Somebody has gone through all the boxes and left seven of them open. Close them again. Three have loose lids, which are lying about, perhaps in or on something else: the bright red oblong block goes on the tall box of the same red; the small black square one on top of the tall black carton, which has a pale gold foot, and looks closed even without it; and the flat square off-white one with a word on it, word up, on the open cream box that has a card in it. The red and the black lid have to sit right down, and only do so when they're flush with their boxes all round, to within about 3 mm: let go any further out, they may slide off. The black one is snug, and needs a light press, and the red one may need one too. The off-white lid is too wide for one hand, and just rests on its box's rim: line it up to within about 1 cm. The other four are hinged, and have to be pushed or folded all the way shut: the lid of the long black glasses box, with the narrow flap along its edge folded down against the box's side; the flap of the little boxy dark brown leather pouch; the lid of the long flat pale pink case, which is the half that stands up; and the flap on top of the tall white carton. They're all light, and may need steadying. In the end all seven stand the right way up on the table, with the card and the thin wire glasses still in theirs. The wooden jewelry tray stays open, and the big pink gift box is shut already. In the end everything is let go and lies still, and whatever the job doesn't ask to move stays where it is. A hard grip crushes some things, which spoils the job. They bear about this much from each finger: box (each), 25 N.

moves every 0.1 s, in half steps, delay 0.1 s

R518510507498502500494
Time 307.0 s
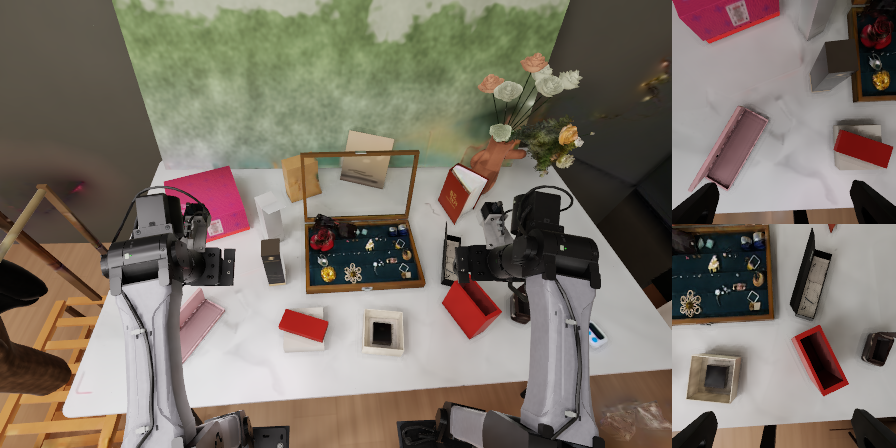C551 R580644336500588547600499502092 L441644332498588548600501503092

R535520514494506500494
R573542527488512501481
R598560541484514501484
R624574552484516503466
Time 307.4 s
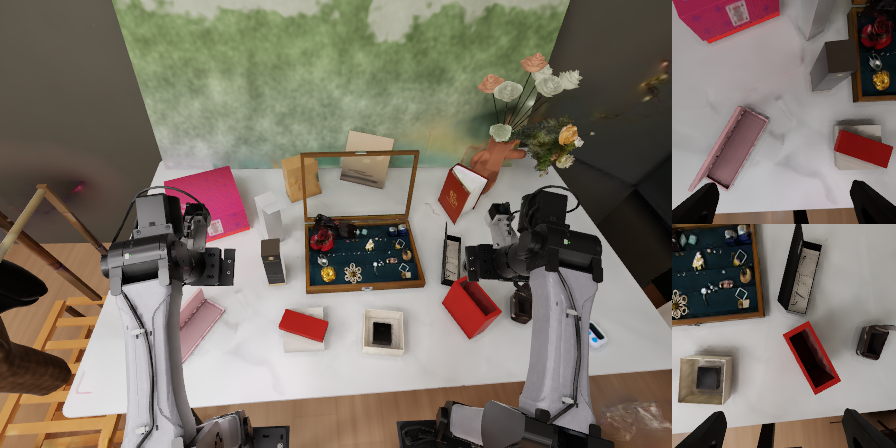C551 R587648338503591542600499495076 L441644332498588548600501503092

R633578560484514503474
R641578563486514503460
R643570569488514501468
R647562571490516500467
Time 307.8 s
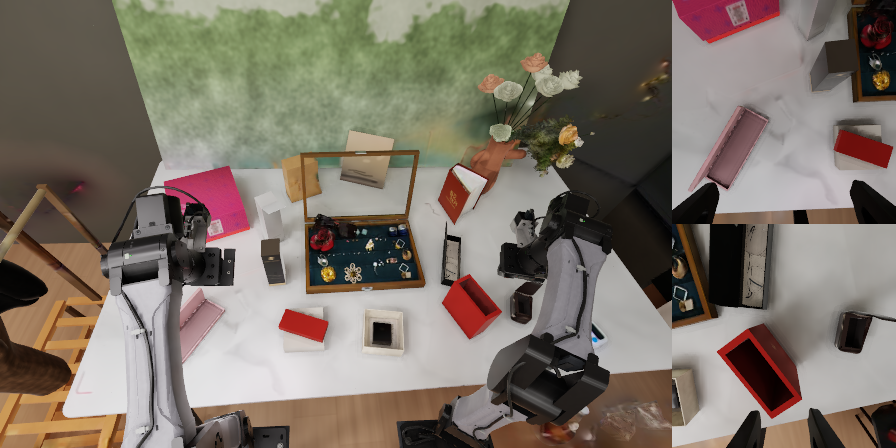C551 R609664345503596527598502482026 L441644332498588548600501503092

R649560567490516500483
R638558557488516499500
R626558542484516501500
R587544522484512503500
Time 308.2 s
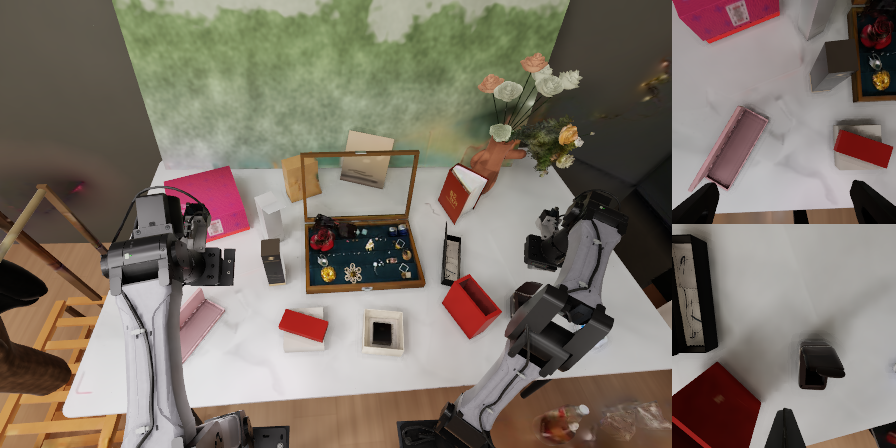C551 R633676358505597522596502472000 L441644332498588548600501503092

R556532505484508505500
R519520483484504507500
R501508476488502507500
R491506474488502507500
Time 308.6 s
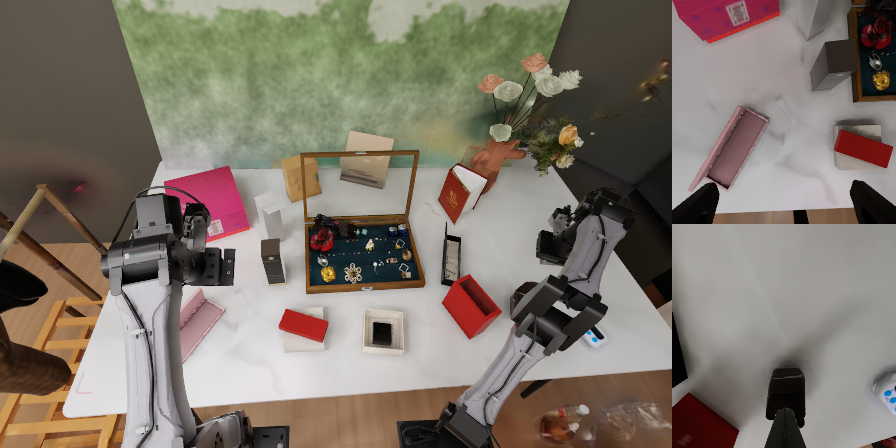C551 R644680363506598520595500468000 L441644332498588548600501503092

R493506476490502506500
R495504480490502506500
R497504482492502504500
R499504484494502504500
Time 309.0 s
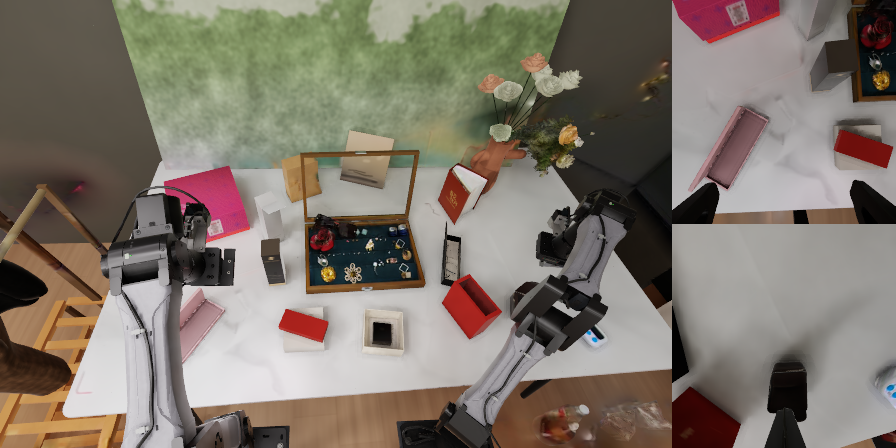C551 R643680361505598518595501467000 L441644332498588548600501503092

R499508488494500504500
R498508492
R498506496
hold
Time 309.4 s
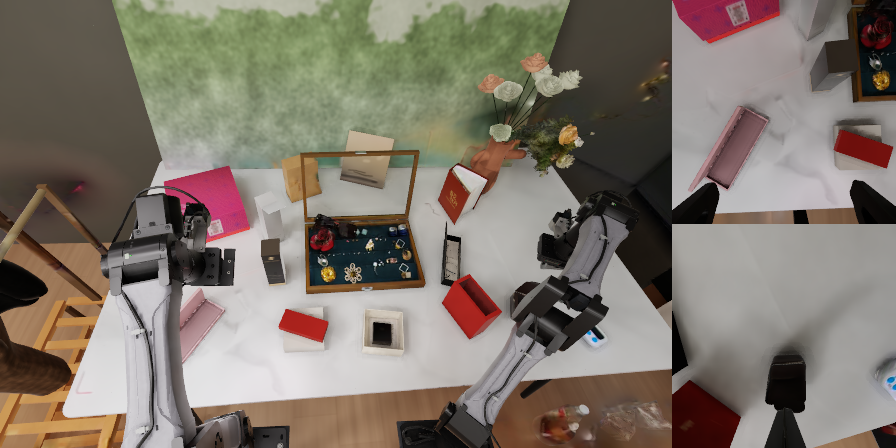C551 R643681359504599515594502467000 L441644332498588548600501503092

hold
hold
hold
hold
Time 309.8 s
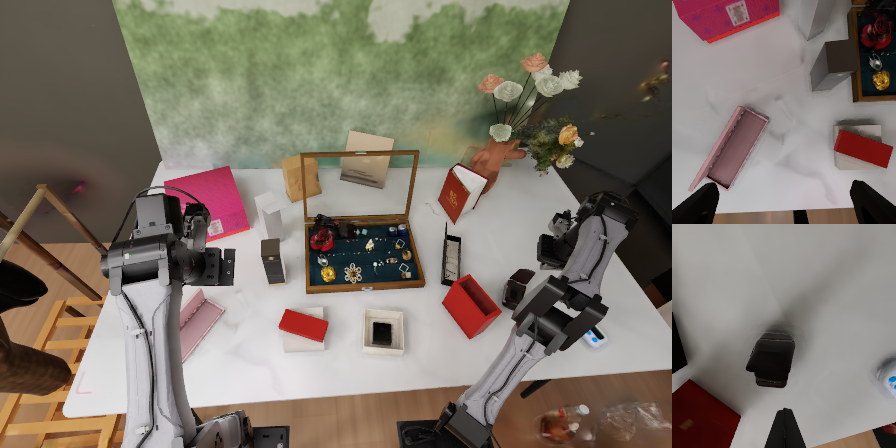C551 R643681359503599514594502467000 L441644332498588548600501503092

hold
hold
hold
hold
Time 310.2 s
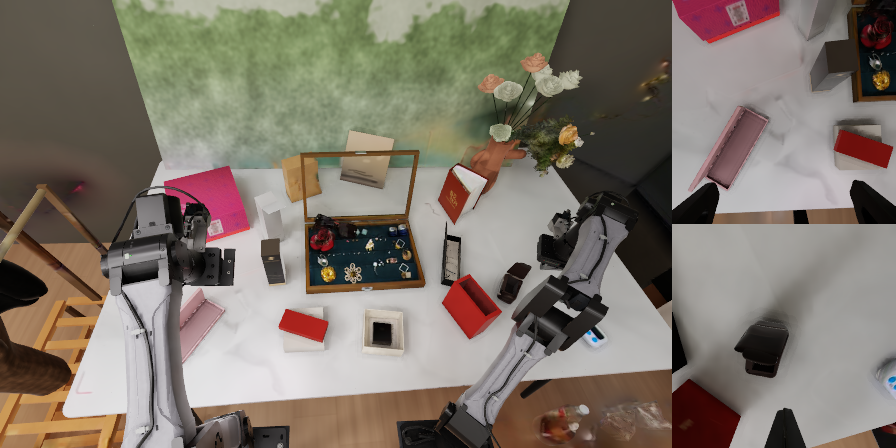C551 R643681359503599515594502467000 L441644332498588548600501503092

R503502518506510496500
R504504534510518494500
R507510562516534491500
R510516585523546489500
R506512584527542487500
R507510570527536487500
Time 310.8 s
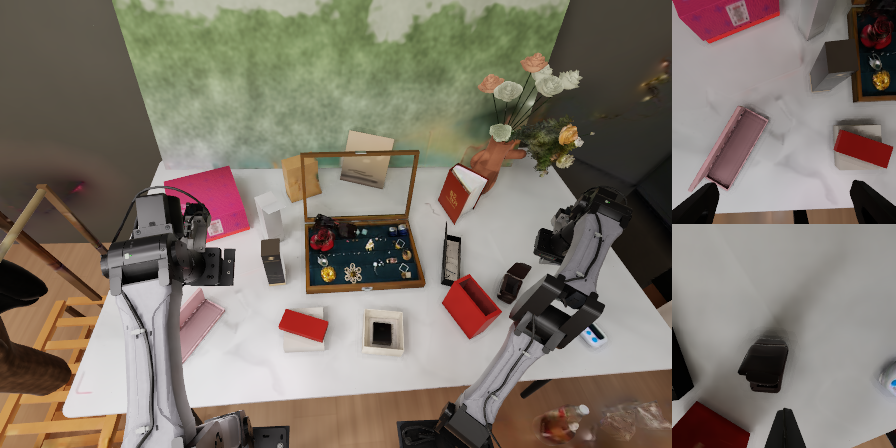C551 R644681365509598519590500456000 L441644332498588548600501503092

R510528543520526491500
R513528527519520489500
R502506506519514487500
R490488492519510487500
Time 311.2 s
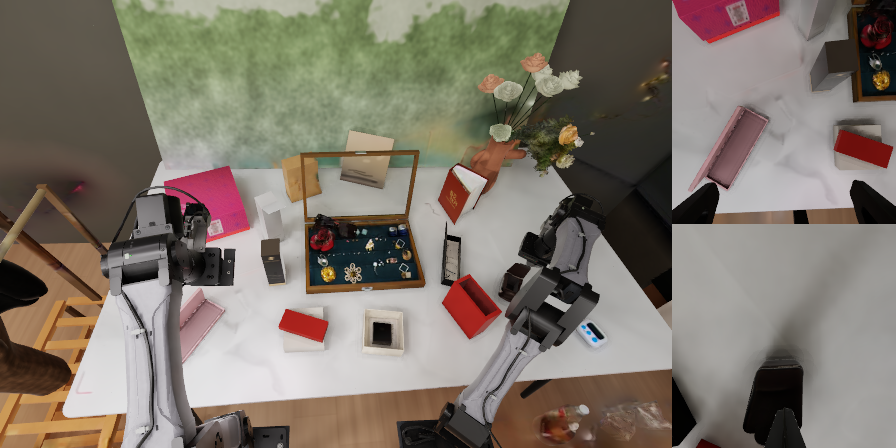C551 R642694368510598518585501447000 L441644332498588548600501503092

R485478481519508487500
R485470481521506485500
R487476481521506485500
R487488481521506487500
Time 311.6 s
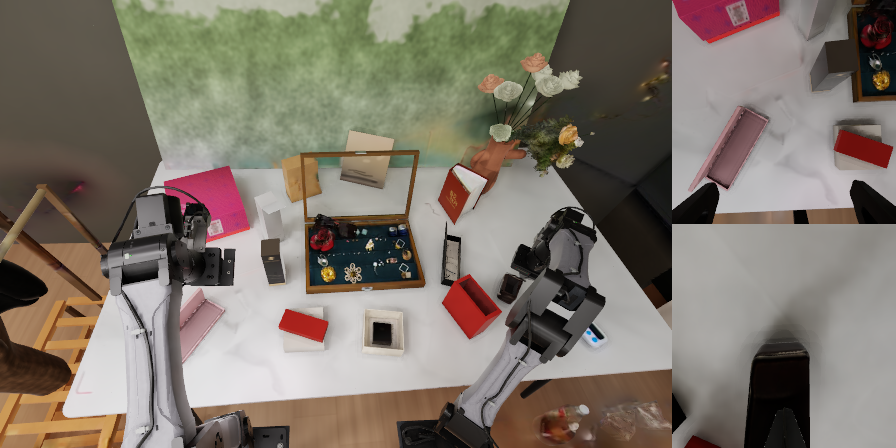C551 R637698361510598517584501446000 L441644332498588548600501503092

R489506485519506489500
R490518490517506489500
R498518500517506489500
R504514506517506489500
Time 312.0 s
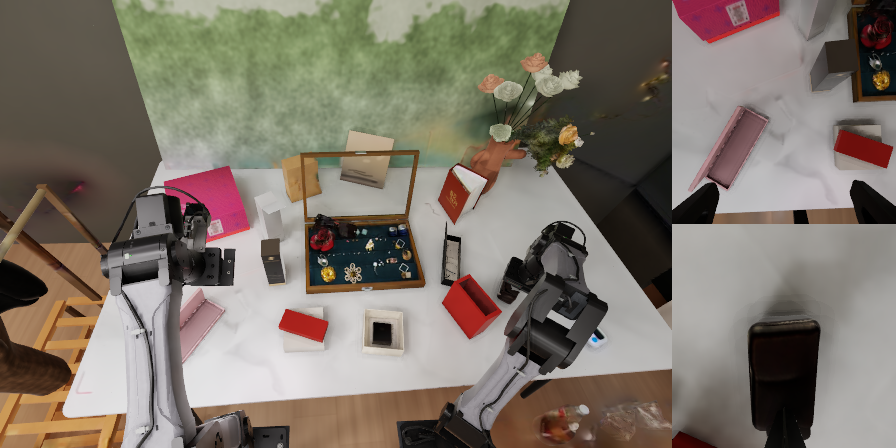C551 R633705355510598517584501446000 L441644332498588548600501503092

R509504512519506489500
R511500515517506489500
R511494515517506489500
R511494515514506491500
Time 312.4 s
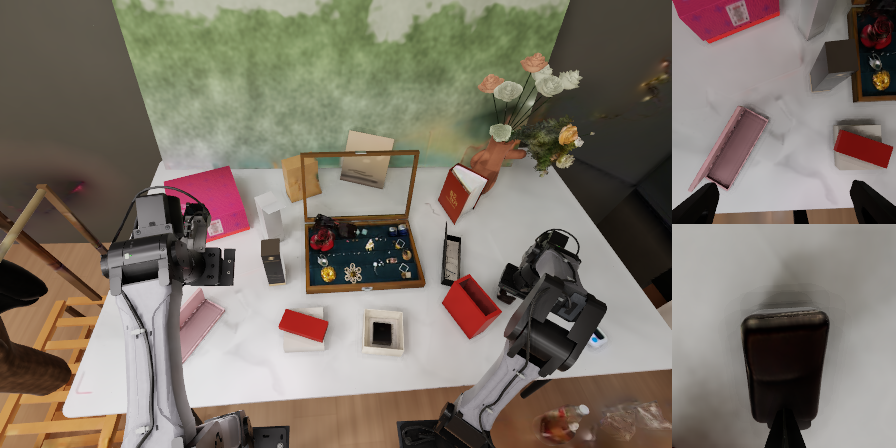C551 R632709354511598518584501446000 L441644332498588548600501503092

R509494514512506493500
R511494515512506493500
R511494515512506493500
R511494515512506493500
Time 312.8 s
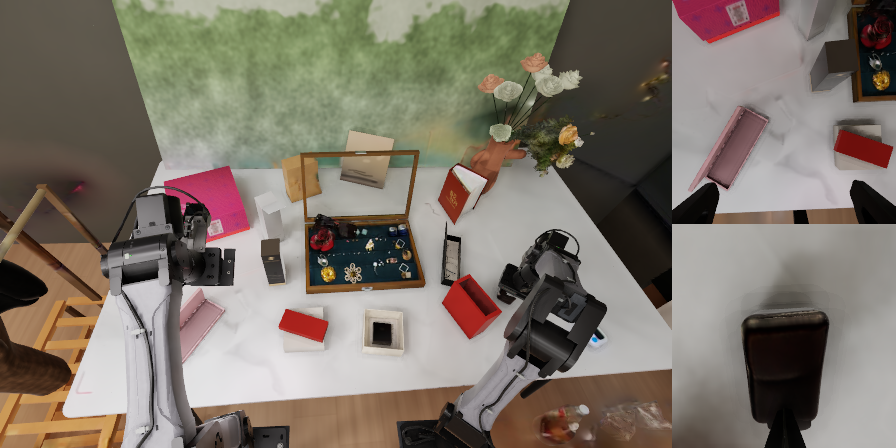C551 R632709354511598519584501446000 L441644332498588548600501503092

R509494514512504493500
R509494514510504494500
R509494514508502494500
R509494514506500496500
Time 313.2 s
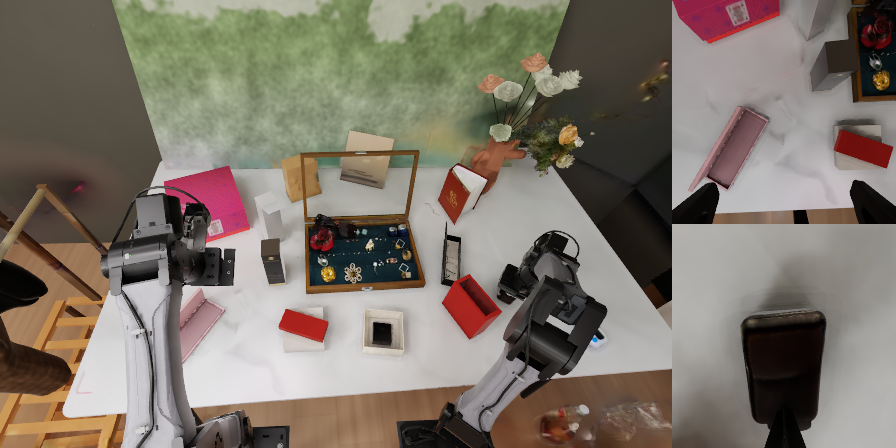C551 R632709354513597521583501444000 L441644332498588548600501503092

R509494512506500496500
R509494512506500496500
R509494514506500496500
R509494512506500496500
R508496510
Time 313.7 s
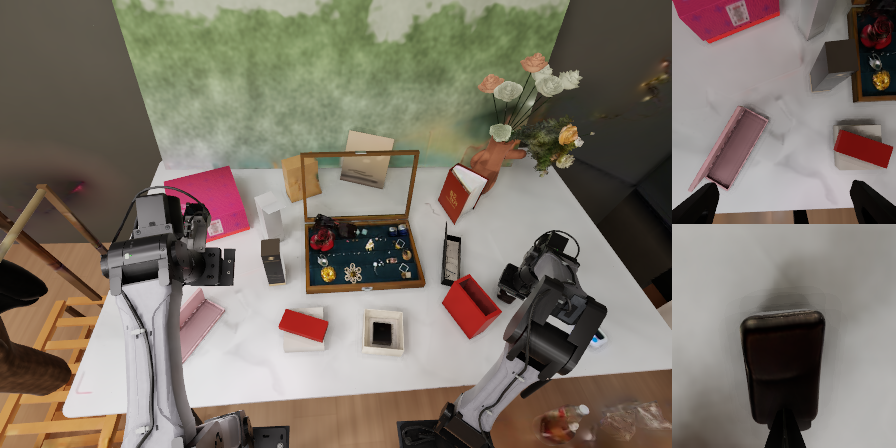C551 R632708355514597522583501444000 L441644332498588548600501503092

R506496508
R500498502
R490504490494498504500
R487506483492498506500
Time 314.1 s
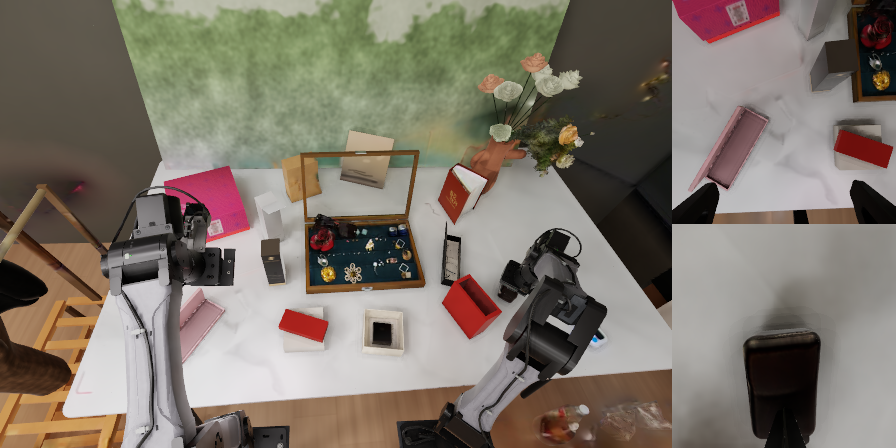C551 R635707358517595527583501444000 L441644332498588548600501503092

R487506483492498506500
R491468488500498500500
R492432492508500494500
R488402499514498491514
R484378507519496487507
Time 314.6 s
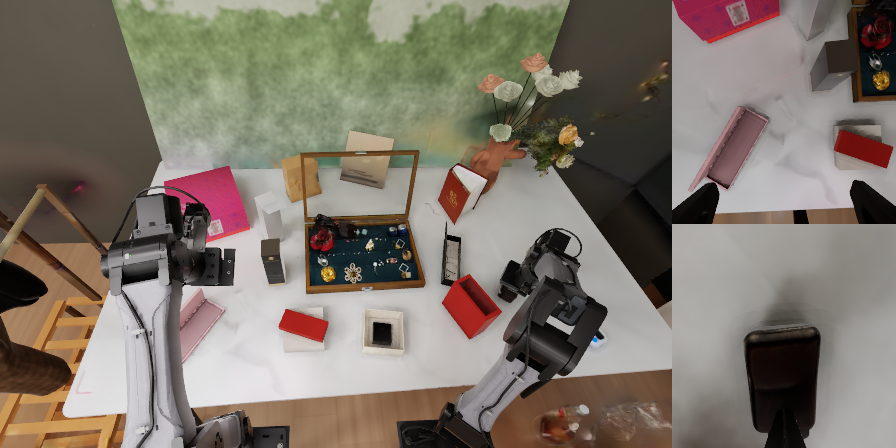C551 R634705358518595527583501444002 L441644332498588548600501503092

R453380530514490497518
R426392549508484506512
R388416575505474516540
R364444582501468524531
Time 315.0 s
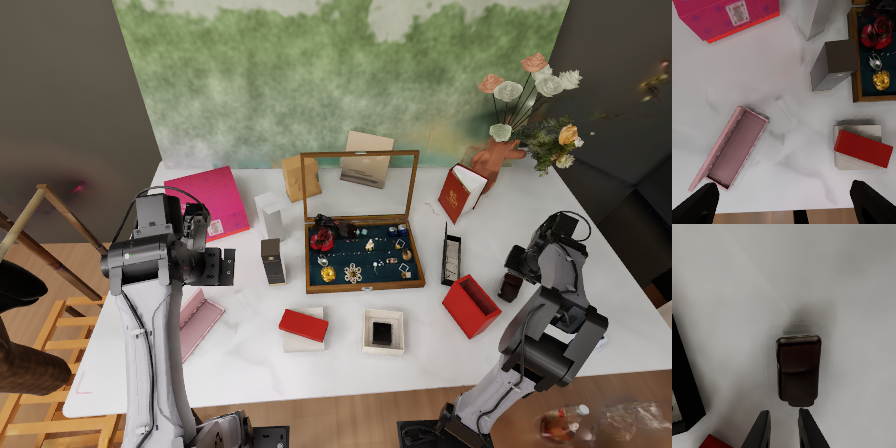C551 R630688363520591536585502448028 L441644332498588548600501503092

R352484581497464530540
R350514581494464534529
R365536568493470530518
R379540560495478526500
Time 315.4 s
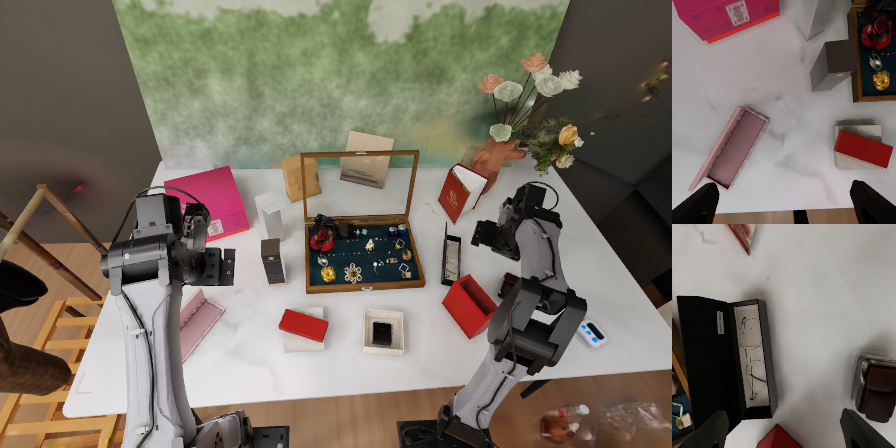C551 R609683378504592540593512465078 L441644332498588548600501503092

R412528546499486518500
R436518539501490514500
R465504528504496510500
R481498525504498506500
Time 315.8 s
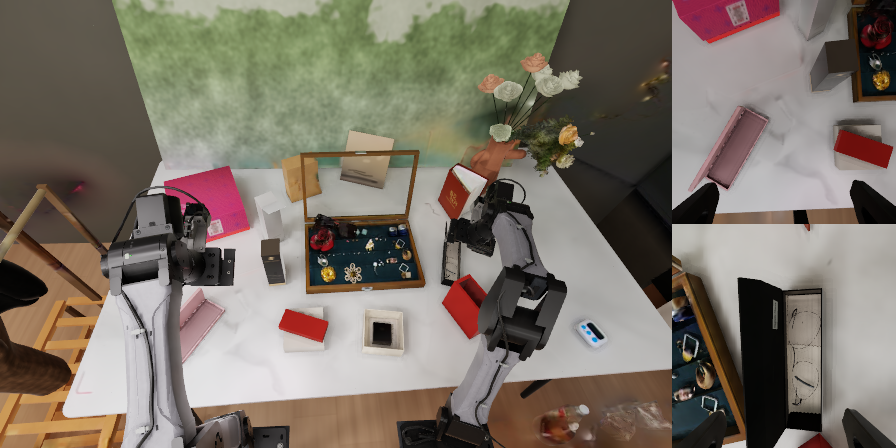C551 R596689383493593537594518472080 L441644332498588548600501503092

R487494521504498504500
R487494519504498504500
R485496515
R485498515
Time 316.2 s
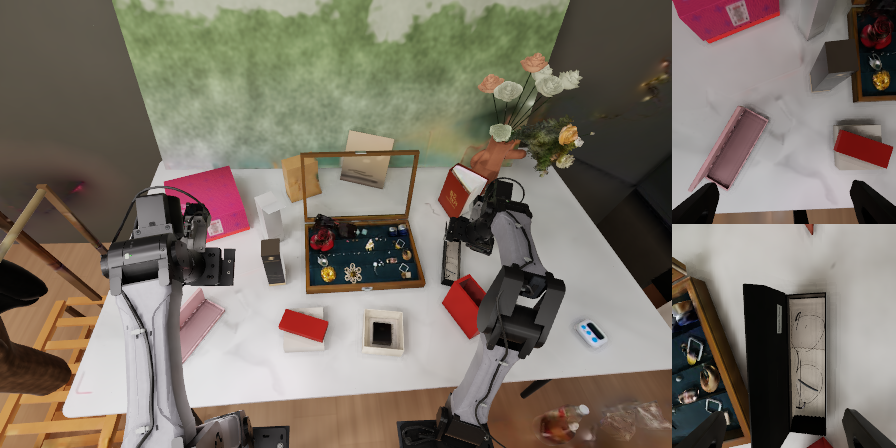C551 R596689384492592538594519472080 L441644332498588548600501503092

R487498511
R492500508
R496500502
hold
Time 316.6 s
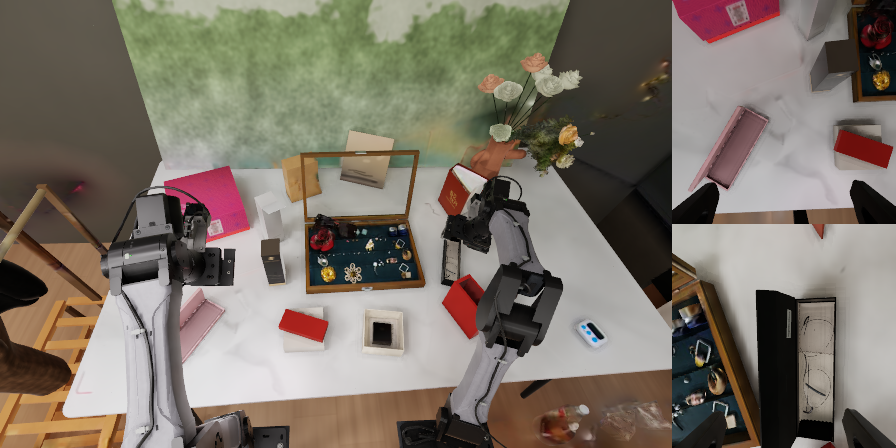C551 R594689386491592538594521473080 L441644332498588548600501503092

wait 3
R498518504498500492500
R494534508497498486500
R496554510493500476500
R504572506492500468500
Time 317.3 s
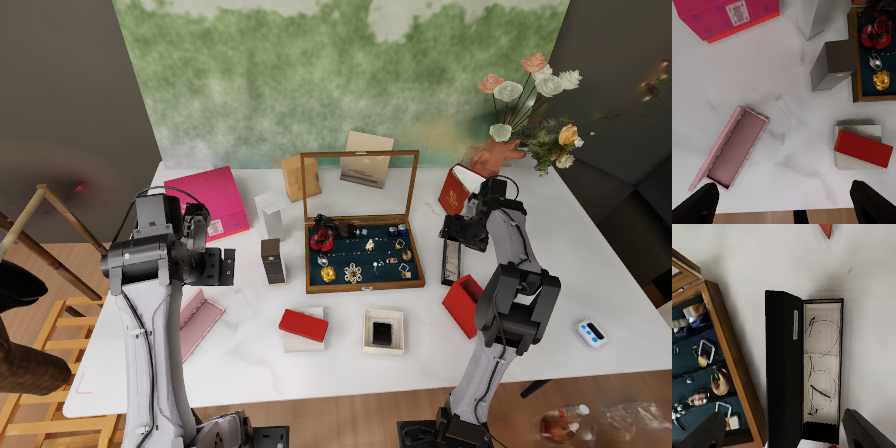C551 R592690387491592538595520475080 L441644332498588548600501503092

R512576501492504466500
R522568499494504468500
R526542503499506474500
R526522505501506480500
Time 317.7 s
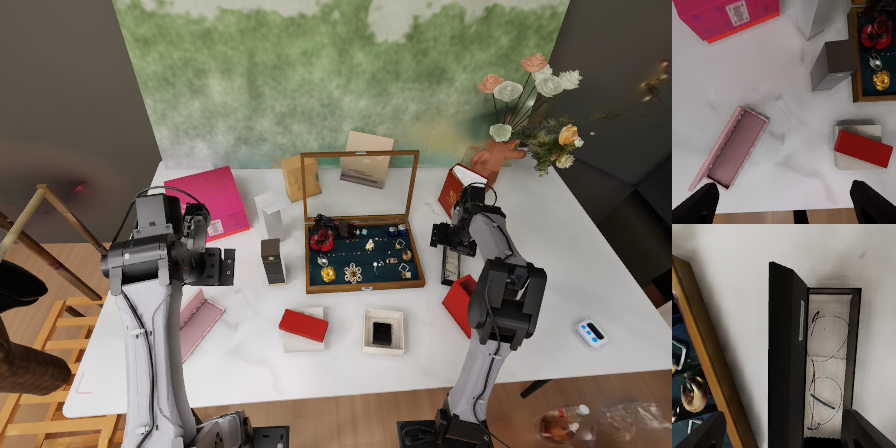C551 R590699387501594533597507476080 L441644332498588548600501503092

R522512503503504486500
R518512501500504490500
R514512499500504492500
R514512499500502492500
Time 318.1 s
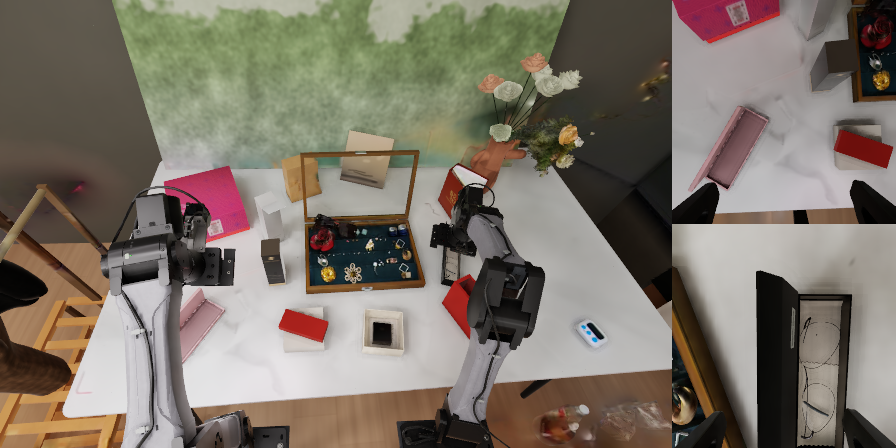C551 R591700388505594534597504475080 L441644332498588548600501503092

R512512497500502494500
R508508498
R506502500
R504498502
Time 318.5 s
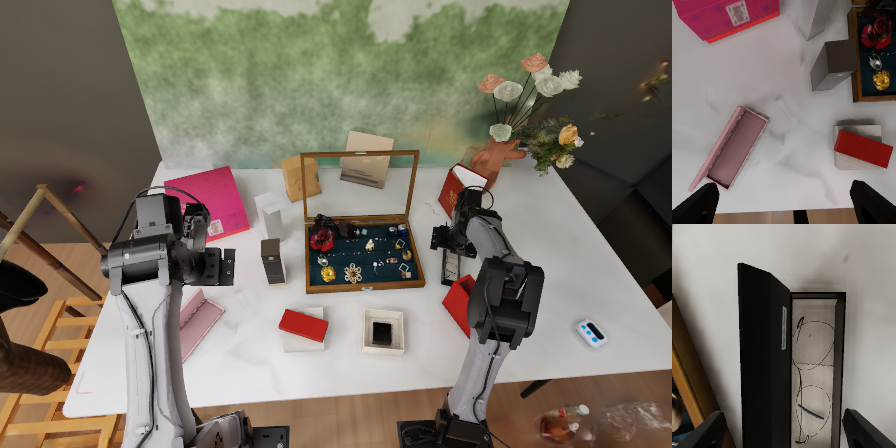C551 R592702387508594533597501474080 L441644332498588548600501503092

hold
hold
hold
R506494496498500500485
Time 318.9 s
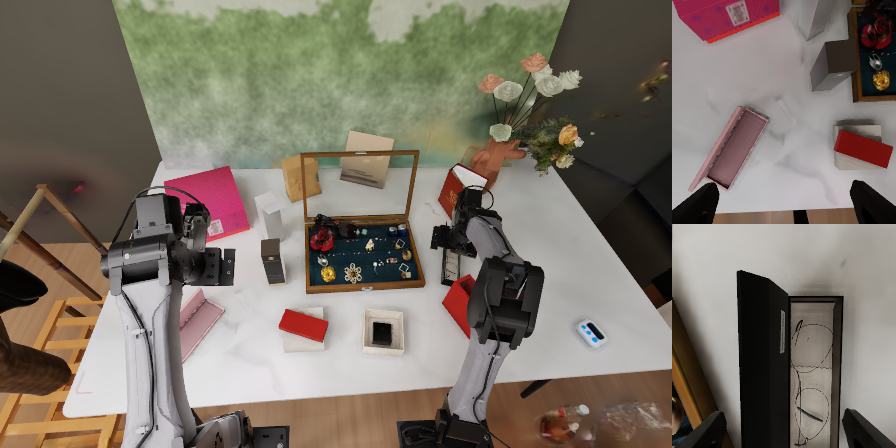C551 R593702388508594534596501474080 L441644332498588548600501503092

R510486494500500500485
R514484495496500500485
R518480493494500502492
R529474489490500504490
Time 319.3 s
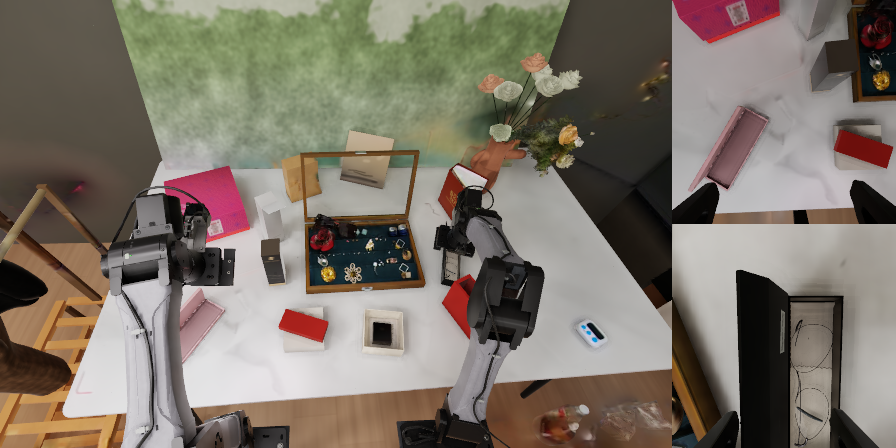C551 R593701388509594534596501474061 L441644332498588548600501503092

R537472486484498503494
R545484478478496507493
R545498470472496509500
R546516462465496510488
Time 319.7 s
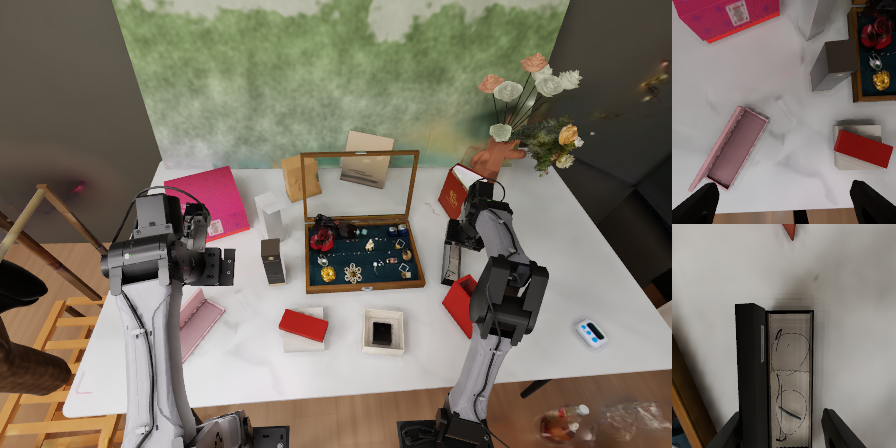C551 R600697389510595531596499472051 L441644332498588548600501503092

R542526458463494512490
R532536457469494513487
R526540457475494511492
R518538461483494511500
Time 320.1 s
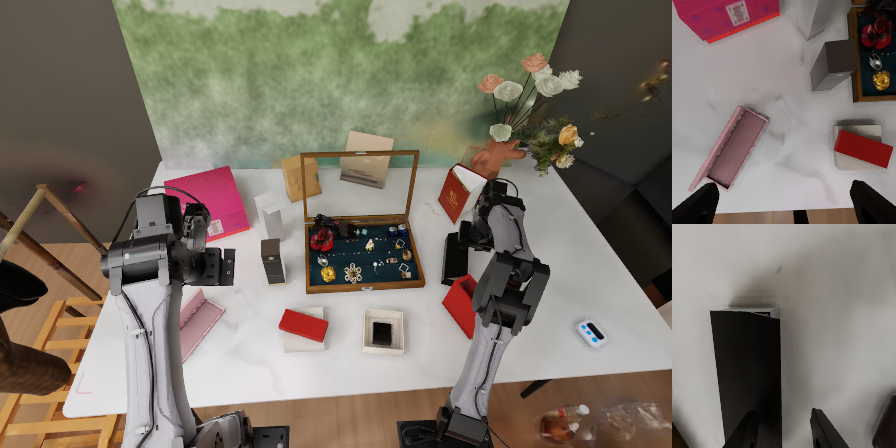C551 R609702387509598520596498471035 L441644332498588548600501503092

R513538471490494510500
R503532476492494510500
R495522484494494508500
R494508496498494506500
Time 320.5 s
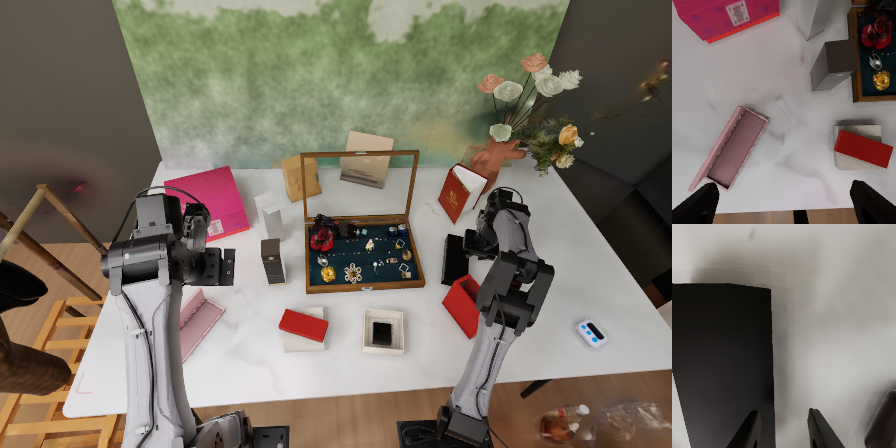C551 R612706383507599515596498472034 L441644332498588548600501503092

R492506498498496506500
R492506498498496508500
R492506498498496508500
R494506496498496506500
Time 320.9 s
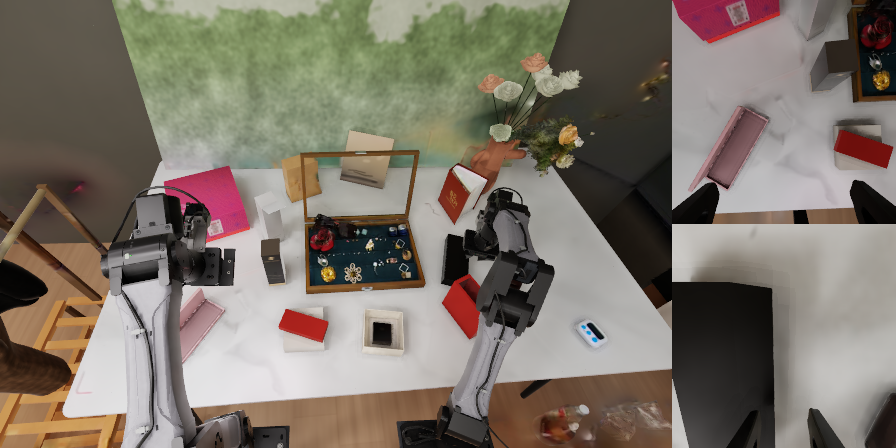C551 R612707383506599515596498473034 L441644332498588548600501503092

R496500496
R498496496
R500496496
R502496498
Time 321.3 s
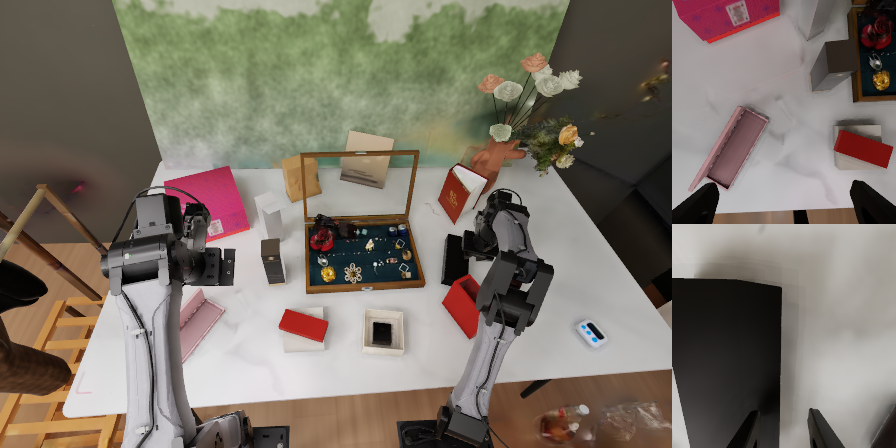C551 R611708383504599515597500474034 L441644332498588548600501503092

R502496498
R500496498
hold
hold
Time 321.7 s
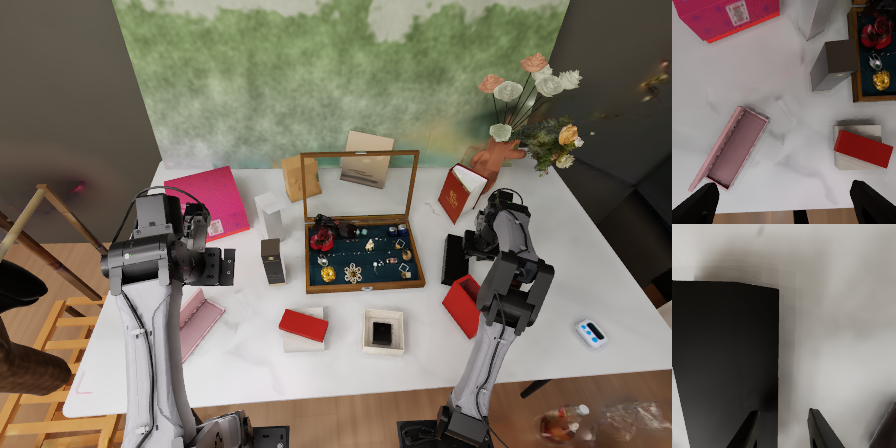C551 R611708383504599515597500474034 L441644332498588548600501503092

hold
hold
hold
R506498498502504500500
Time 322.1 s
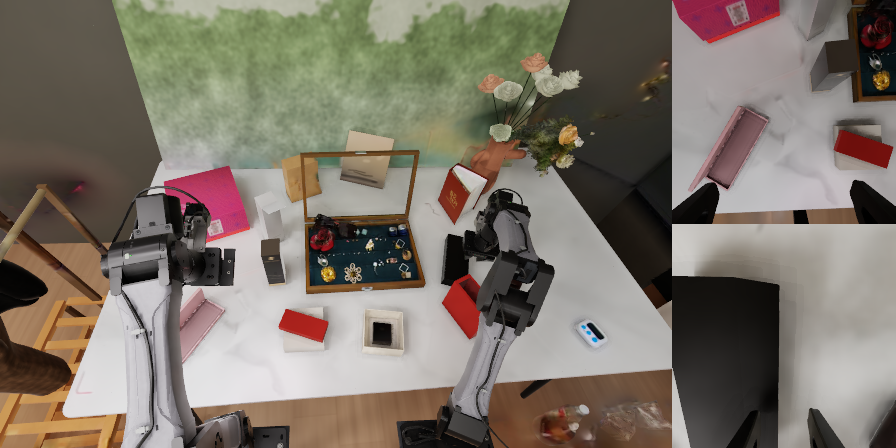C551 R611708383504599514597500474034 L441644332498588548600501503092

R512500495504506498500
R512514495502506500500
R510530494
R502534500
R494538506
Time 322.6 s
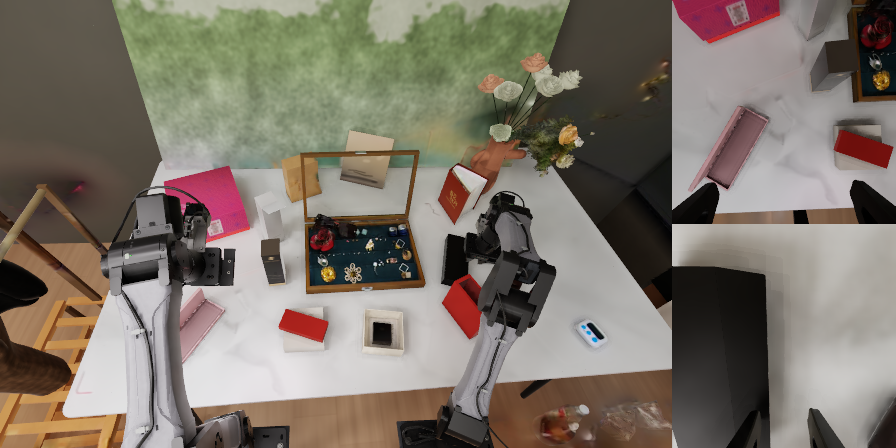C551 R612710381503599513596500473033 L441644332498588548600501503092

R485532511
R481526515
R485518515506502498500
R487512515506502498500
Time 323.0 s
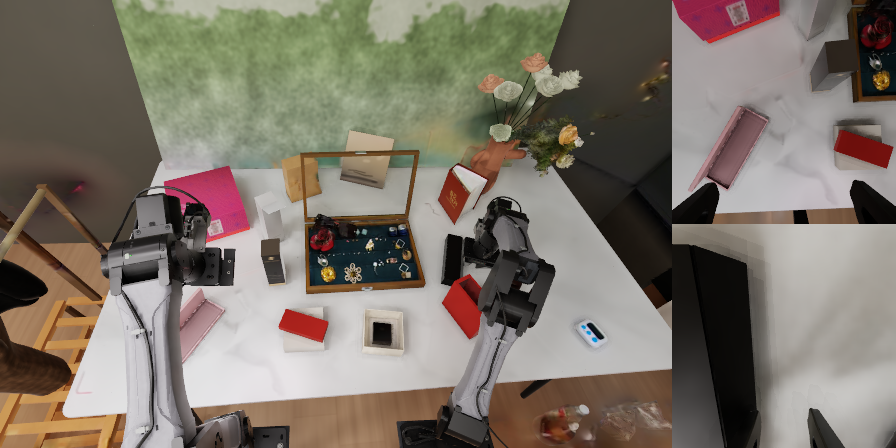C551 R612713380503599512596501473033 L441644332498588548600501503092

R489508516
R491508512
R491508512
R492508510
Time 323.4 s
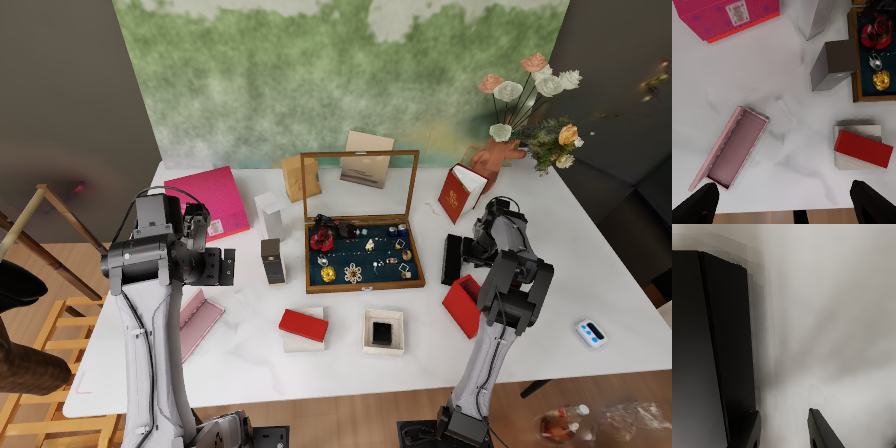C551 R611714381503599513596501473033 L441644332498588548600501503092

R494504508
R500498506
R502498502
hold
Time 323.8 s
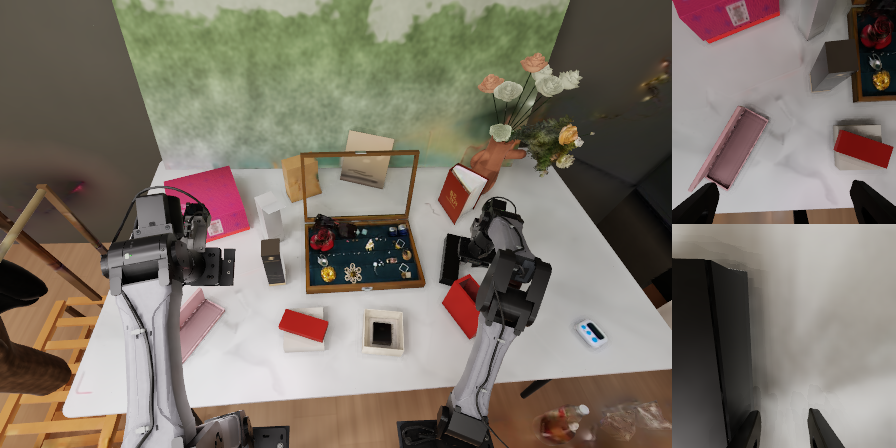C551 R610715382503599514596501472033 L441644332498588548600501503092

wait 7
R510486496498502494500
R518472493497502488500
R510414492501502488500
R502354494507502488500
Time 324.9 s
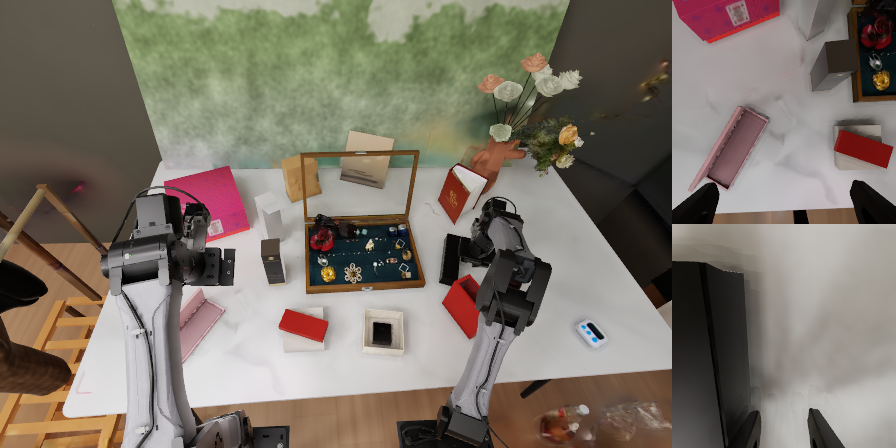C551 R611715382505599514596499472033 L441644332498588548600501503092

R453336476510484490500
R402338451512466493500
R357366423510450496509
R340402414506442498509
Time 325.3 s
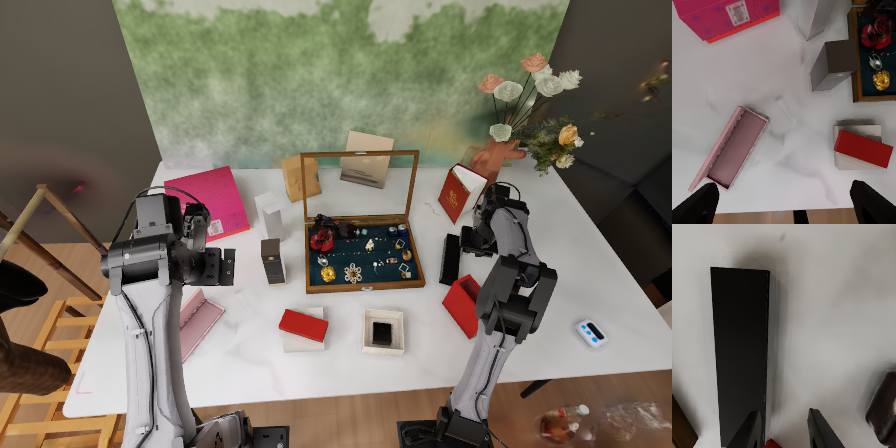C551 R603696380508598520598497478035 L441644332498588548600501503092

R340436414506436500511
R344454419508432502506
R341464422512426507510
R337466432518420511507
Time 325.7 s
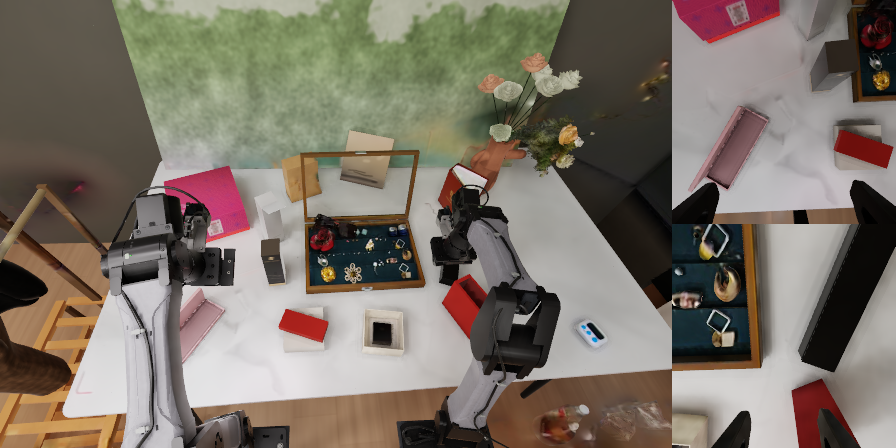C551 R577687365501598521599497510048 L441644332498588548600501503092

R333470438521418513510
R331474442523416515507
R329480442523416515511
R329482442523416517507
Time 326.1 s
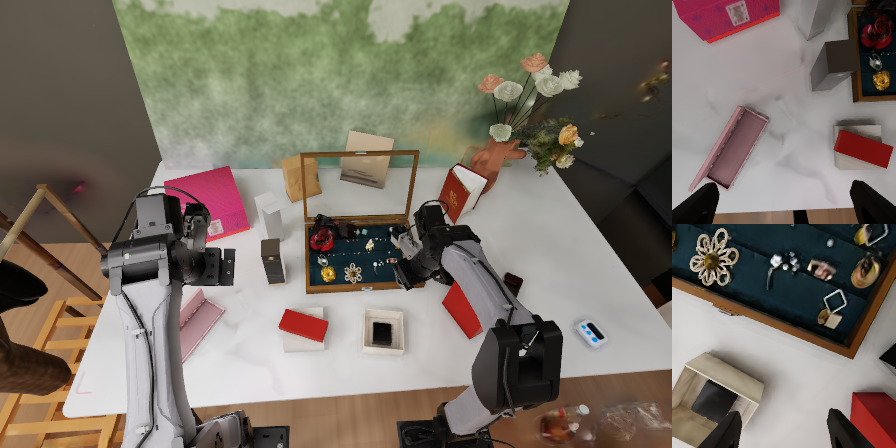C551 R550686351486596522587501549061 L441644332498588548600501503092

R329490440521420517508
R331496440521426519500
R331510440517436519500
R333520442515444521500
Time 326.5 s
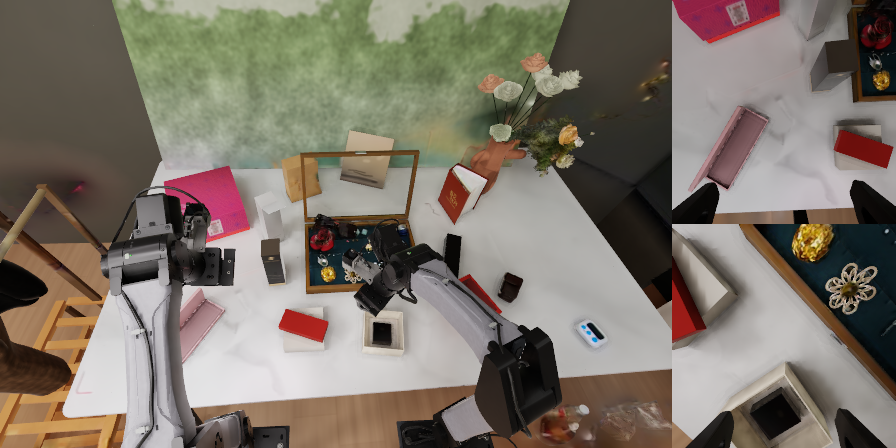C551 R524689339472594518560503580070 L441644332498588548600501503092

R344524451513454521500
R356530459511460519500
R387528475507472514500
R413520486505482514500
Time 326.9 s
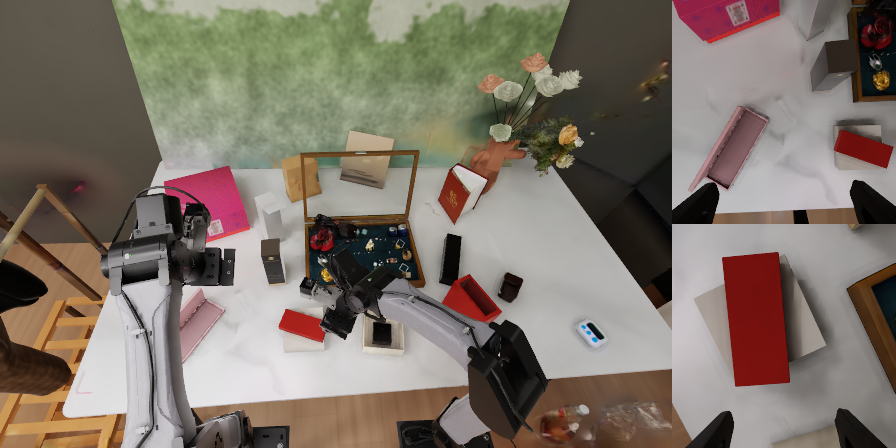C551 R501695327463592512535501594070 L441644332498588548600501503092

R446504499505492514500
R468496506503496512500
R478496507502498510500
R482496505500498508500
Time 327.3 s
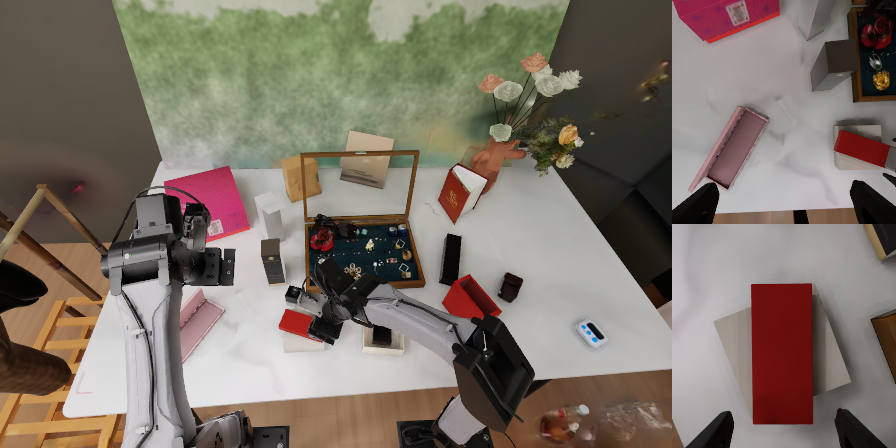C551 R495697326460591512530500595070 L441644332498588548600501503092

R484496503500498506500
R484498503500498506500
R486496503
R490496504
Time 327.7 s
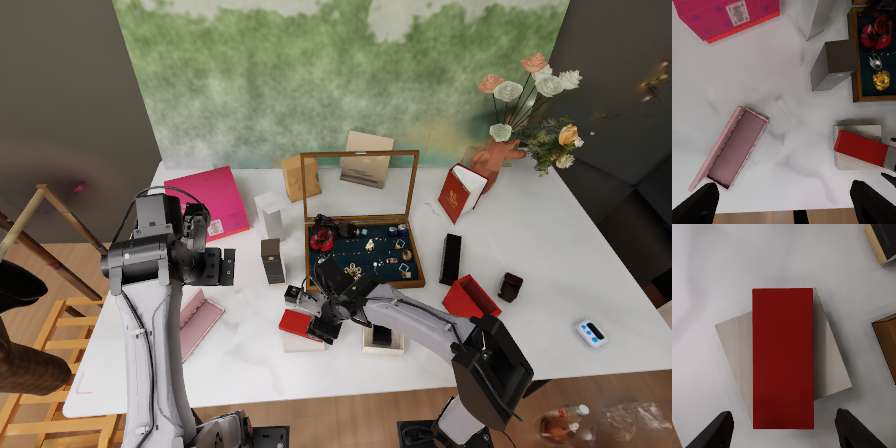C551 R494697326459590512530501595070 L441644332498588548600501503092

R492494502
R494494502
R496496502
R498496502
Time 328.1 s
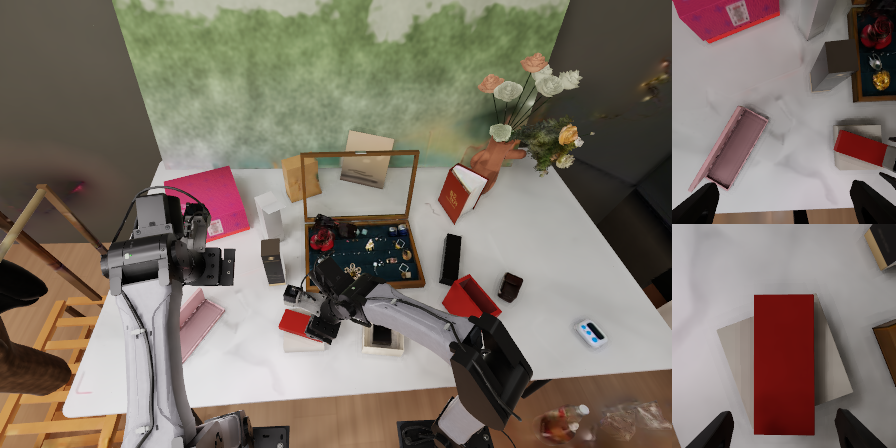C551 R493697326457590512529502596070 L441644332498588548600501503092

R498496502
R498496502
R498496502
R498496502
R498496502
R498496502
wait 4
R488516505
R476532509
